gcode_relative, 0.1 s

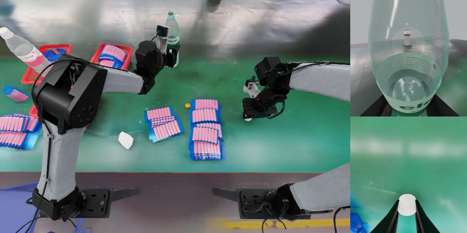R 301 -293 15, -2 0 -100, 5 -100 0, 30. L 586 12 106, 89 -45 -11, -45 -89 0, 53. Camera 58 -6 553, 41 1 -91, 0 -100 -1

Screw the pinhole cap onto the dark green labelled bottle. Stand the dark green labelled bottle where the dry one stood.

T1 G91 G1 X0.2 Y0.0 Z2.2 A0.0 B0.0 C0.0 S0.0
T2 G91 G1 X-0.3 Y0.7 Z3.0 A0.0 B0.0 C0.0 S12.0
